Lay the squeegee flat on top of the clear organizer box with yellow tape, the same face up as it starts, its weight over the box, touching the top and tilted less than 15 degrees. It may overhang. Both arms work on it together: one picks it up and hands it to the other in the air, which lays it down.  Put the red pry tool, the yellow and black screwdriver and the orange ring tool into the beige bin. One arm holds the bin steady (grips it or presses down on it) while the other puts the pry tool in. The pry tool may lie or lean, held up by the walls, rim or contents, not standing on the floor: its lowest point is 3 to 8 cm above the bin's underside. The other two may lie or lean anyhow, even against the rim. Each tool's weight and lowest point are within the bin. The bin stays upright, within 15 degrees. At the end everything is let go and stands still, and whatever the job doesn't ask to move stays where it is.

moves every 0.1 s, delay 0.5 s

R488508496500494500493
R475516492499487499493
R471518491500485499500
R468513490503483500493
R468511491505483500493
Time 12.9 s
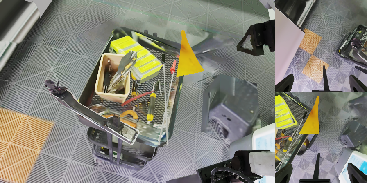C561 R588586335488590542596500527094 L419581286487587548596500526094

R470509491505483500500
R468511492504482501493
R467513492504482501493
R469511492504483501500
R466512491504482502493
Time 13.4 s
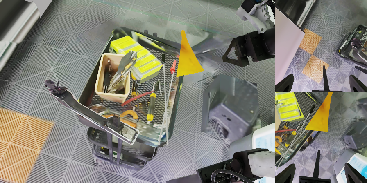C561 R577596331483592535590501543081 L419581286487587548596500526094

R465512491504481502493
R467511491503482502500
R466512491503482502492
R464514492502481503492
R466516492501482502500
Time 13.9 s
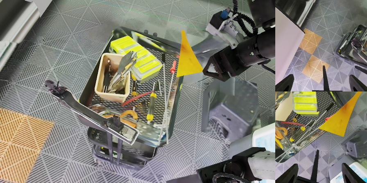C561 R565604328477593530579499562071 L419581286487587548596500526094

R464518492500481502493
R462520491500481502493
R465519491500482502500
R464520491499481501493
R462520491499480502493
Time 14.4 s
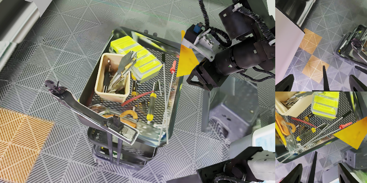C561 R552610323471592525562498578060 L419581286487587548596500526094

R464518491499482502500
R464519489499481502486
R465518489499481502487
R466519489499482501493
R476513492499486502500
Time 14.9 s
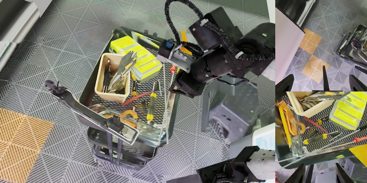C561 R541618320468593518545498589049 L419581286487587548596500526094

R479509493499488502500
R481506494499489503500
R481507494499490502500
R481506493499490502500
R483503495499492503500
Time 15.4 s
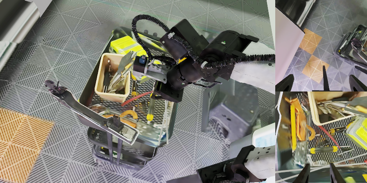C561 R529626316466594510525499597034 L419581286487587548596500526094

R484501496499492503500
R484500497499493503500
R484499496499493503500
R483498496500493503500
R485495498500494504500
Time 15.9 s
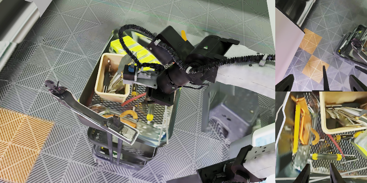C561 R524630314466594506514499599034 L419581286487587548596500526094

R487493499500496504500
R489493500500497504500
R490493500499497504500
R490493500499497503500
R491493500499497503500
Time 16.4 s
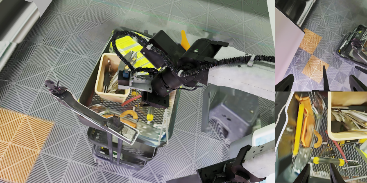C561 R521633313467594503509500600034 L419581286487587548596500526094

R491493500499498503500
R492493499499498503500
R492493499499498503500
R492493499499498503500
R492493499499498503500
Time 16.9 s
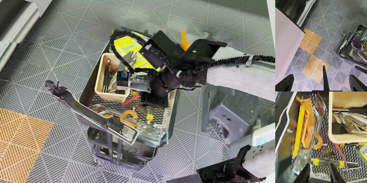C561 R520633313466594503507499600034 L419581286487587548596500526094

R492493499499498503500
R494495499499498502500
R496498498
R499500498
R500501498
R500500498
hold
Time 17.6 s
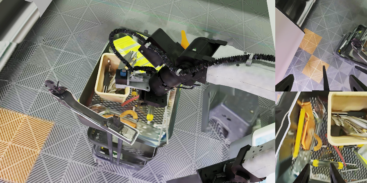C561 R519632313464593503507499600034 L419581286487587548596500526094

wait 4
R501501498
R502501499
R502501499
R502501499
R503504498
R504506498499500498500
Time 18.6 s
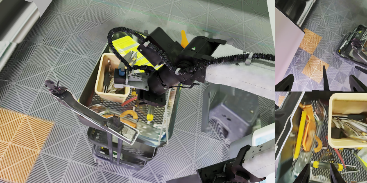C561 R518631313463593502505500600034 L419581286487587548596500526094

R505509497
R506512497499499497500
R507514496499499497500
R507516496499499496500
R507518496499500496500
R505519498499500497500
R505518499500500497500
R504518501
R504518501501499497500
R504517501502499497500
R504518501502499497500
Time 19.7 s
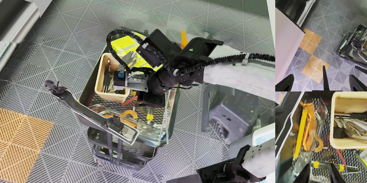C561 R518634312465594501504501600034 L419581286487587548596500526094

R504518502502500497500
R505518502502500497500
R505518503502500497500
R506518503503500497500
R505517503503500497500
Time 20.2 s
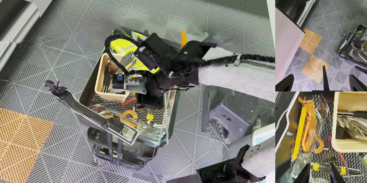C561 R518637313466594500503501600033 L419581286487587548596500526094

R505518503503500496500
R505519503503500496500
R506518502502500496500
R506518502502500497500
R506518502503500497500
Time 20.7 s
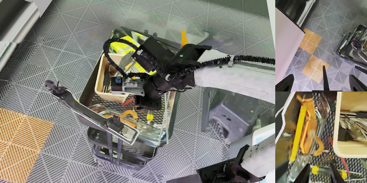C561 R517640313466594500501501600033 L419581286487587548596500526094

R506517502503500497500
R506518502502500497500
R505518503502500497500
R506518502502500496500
R507518502502500496500
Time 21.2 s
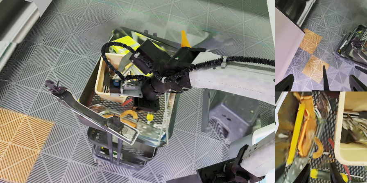C561 R516643313467594500500500600033 L419581286487587548596500526094

R507518501502500497500
R508518501502501497500
R508518501502501497500
R507518501502501497500
R507517502502501497500
